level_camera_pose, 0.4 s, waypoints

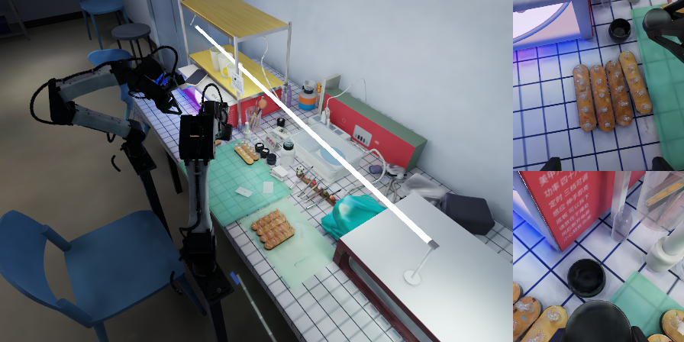R -137 826 1078, 19 65 73, 97 0 -25, 38. L -320 714 1090, 56 79 24, 39 1 -92, 55. Camera 907, 0 70 72, 100 1 0
R466707520519565573597500475038 L420679523556579524539501408055

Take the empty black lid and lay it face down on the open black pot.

R466709527518566573597500475033 L420679523556579525539501408056
